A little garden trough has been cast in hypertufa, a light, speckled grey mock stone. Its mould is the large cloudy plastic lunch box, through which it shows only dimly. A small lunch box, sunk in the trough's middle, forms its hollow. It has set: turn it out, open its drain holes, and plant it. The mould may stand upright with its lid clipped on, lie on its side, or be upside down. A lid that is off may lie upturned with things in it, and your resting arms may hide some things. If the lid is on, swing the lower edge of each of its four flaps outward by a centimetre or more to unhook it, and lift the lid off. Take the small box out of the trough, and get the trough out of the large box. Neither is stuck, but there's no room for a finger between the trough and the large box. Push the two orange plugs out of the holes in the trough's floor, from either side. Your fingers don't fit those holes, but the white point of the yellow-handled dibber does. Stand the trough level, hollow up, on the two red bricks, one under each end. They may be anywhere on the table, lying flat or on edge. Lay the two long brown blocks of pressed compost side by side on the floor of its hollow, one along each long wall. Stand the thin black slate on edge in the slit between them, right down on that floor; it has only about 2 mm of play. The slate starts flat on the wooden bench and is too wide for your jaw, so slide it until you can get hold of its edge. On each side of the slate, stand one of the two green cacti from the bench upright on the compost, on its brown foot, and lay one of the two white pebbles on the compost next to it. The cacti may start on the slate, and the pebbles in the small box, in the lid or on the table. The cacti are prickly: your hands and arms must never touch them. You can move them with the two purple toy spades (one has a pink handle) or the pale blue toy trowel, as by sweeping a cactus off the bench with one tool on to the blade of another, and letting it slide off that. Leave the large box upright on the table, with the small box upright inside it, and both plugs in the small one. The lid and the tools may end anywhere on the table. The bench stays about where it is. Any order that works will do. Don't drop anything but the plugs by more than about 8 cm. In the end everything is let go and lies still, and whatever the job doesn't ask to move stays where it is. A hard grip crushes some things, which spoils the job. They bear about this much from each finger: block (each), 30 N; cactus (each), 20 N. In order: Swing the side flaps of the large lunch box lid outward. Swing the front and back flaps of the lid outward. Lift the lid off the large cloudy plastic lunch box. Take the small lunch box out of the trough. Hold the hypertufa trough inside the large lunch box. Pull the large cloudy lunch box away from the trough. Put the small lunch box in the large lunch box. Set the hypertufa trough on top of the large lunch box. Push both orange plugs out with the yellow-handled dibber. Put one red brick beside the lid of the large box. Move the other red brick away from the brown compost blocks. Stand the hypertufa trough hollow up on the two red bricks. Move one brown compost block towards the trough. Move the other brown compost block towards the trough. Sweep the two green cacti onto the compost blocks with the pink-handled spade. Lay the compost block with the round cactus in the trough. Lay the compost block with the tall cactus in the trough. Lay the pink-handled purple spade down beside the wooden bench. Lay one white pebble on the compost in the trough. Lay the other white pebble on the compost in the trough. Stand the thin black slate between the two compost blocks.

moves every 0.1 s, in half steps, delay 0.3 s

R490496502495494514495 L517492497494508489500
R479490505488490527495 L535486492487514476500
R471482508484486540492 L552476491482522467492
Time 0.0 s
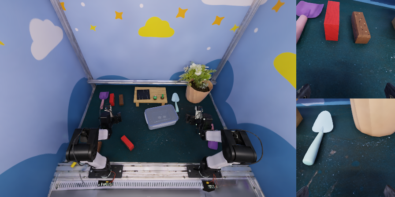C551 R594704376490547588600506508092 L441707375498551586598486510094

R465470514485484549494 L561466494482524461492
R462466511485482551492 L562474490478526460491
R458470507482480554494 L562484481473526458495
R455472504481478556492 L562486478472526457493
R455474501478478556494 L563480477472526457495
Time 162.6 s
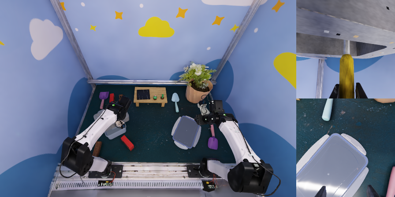C551 R593681353491587549598499519048 L439671355439566544441498420018

L503436494
L501456493
L501478493
L501496493494498503490
L504498496
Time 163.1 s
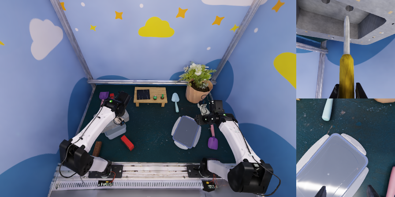C551 R593681353491587549598499519048 L439660355440565546440502420018

L506496500
L503494500
L501494501
L501496501
L501496501
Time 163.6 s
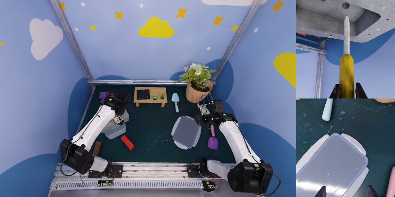C551 R593681353491587549598499519048 L439660355439566543442499419018

L501496501
hold
hold
hold
hold
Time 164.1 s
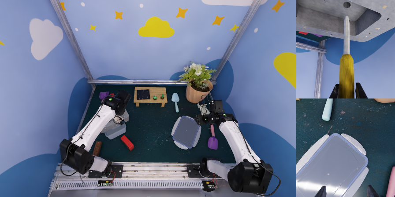C551 R593681353491587549598499519048 L439659355439566544442500419018

L496470502
L493440502500498497490
L482426499505488486490
L469434490508480477490
L456456480508472469490
L455470477509472462490
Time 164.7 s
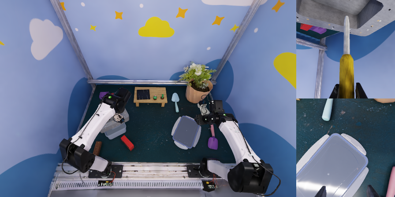C551 R593681353491587549598499519048 L440650356440565546442504419018

L467482483510476463490
L478490485512482467490
L485492486512486470490
L484486485516486471490
L481478485522486471490
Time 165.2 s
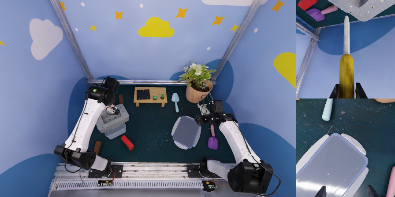C551 R593681353491587549598499519048 L431641354443571542460520411018

L481474482523488472490
L483474486523488472490
L483474492526488472490
L474472489530484468490
L466468484534482464490
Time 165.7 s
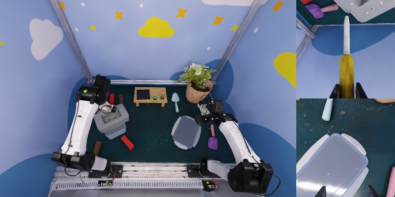C551 R593681353491587549598499519048 L425639351448575542472531409018

L461468477536480462490
L463470479537480461490
L465484478530482459490
L467494480527484460490
L473508482520484458490
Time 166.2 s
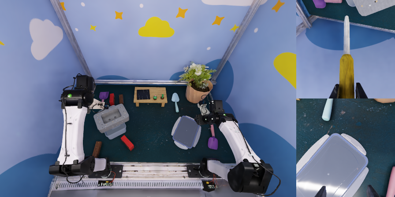C551 R593681353491587549598499519048 L416635345454577544494547412019

L480518481517486456490
L487530482514486453490
L491544480510484449490
L502548489508488453490
L508546497507490457490
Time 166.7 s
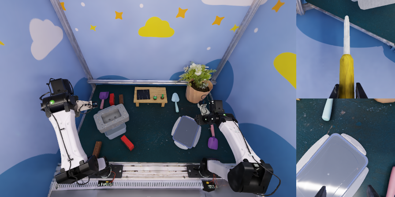C551 R593681353491587549598499519048 L404637337464583542525552418019

L510542501506492462490
L508536500507490463490
L503548494510484460490
L503560491516480457490
L503566491520476456490
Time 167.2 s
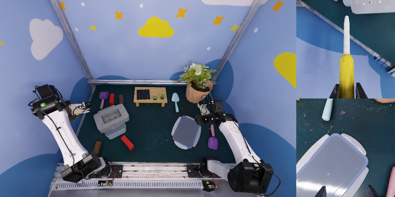C551 R593681353491587549598499519048 L402645333477589539544545422019

L503558497528474458490
L504548504533474462490
L504546507534472464490
L505546510534472464490
L502548510534472464490
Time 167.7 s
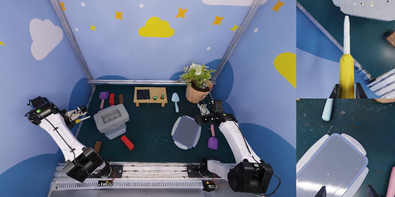C551 R593681353491587549598499519048 L401660327493592539569533435019

L502548510536470465490
L503548511536470465490
L506546514536470465490
L505544515536470468490
L503546514536470468490
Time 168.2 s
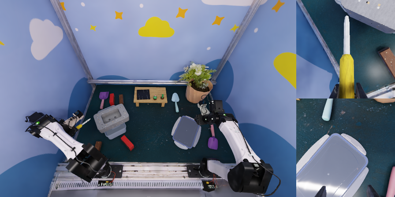C551 R593681353491587549598499519048 L400674324504588547587520456019

L502546513536468468490
L502554513535472472490
L502562513530478476490
L502548513526486484490
L499550513524490489490
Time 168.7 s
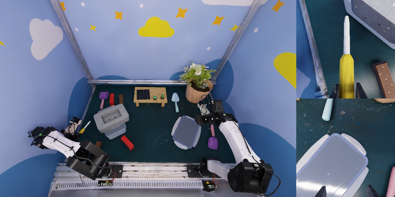C551 R593681353491587549598499519048 L401686323509582556597506475018

L498558511522492494490
L500570508522494494490
L499548510520496497490
L495538511520496499490
L495532514520498502490
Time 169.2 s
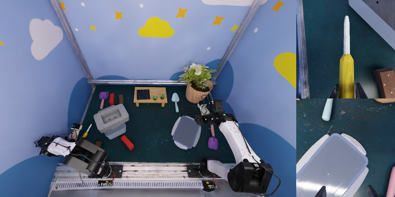C551 R593681353491587549598499519048 L402701321512579561599497483019

L500538511520496499490
L503530508518498498490
L500520511518498498490
L499514513517498499490
L505514513517500499490
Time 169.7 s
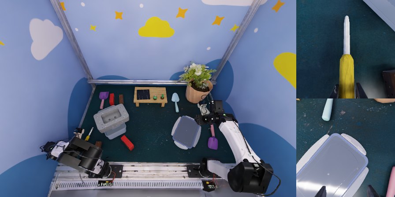C551 R593681353491587549598499519048 L402711321512578562599497485019

L509512511516500498490
L509510511517500497490
L509508511517500497490
L509506511517500497490
L510506510517500497490
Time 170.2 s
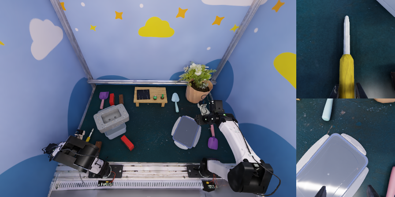C551 R593681353491587549598499519048 L400715321510577563599498486019

L510502510514500497490
L512500508514500497490
L513500507511500497523
L513500507511500497523
L514500505510500495519
